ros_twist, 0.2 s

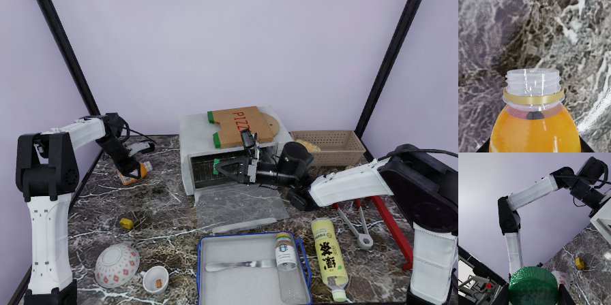R 289 45 238, 9 99 12, 65 3 -76, 39. L 487 375 32, 15 -21 -97, -82 -58 0, 61. Camera -159 22 684, 75 0 -66, -2 -100 -2

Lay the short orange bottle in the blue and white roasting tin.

right_twist: {linear: {x: 0.000, y: 0.000, z: 0.000}, angular: {x: 0.00, y: 0.00, z: 0.00}}
right_gripper: {position: 0.000}
left_twist: {linear: {x: 0.003, y: -0.004, z: 0.005}, angular: {x: -0.01, y: 0.01, z: 0.00}}
left_gripper: {position: 0.020}
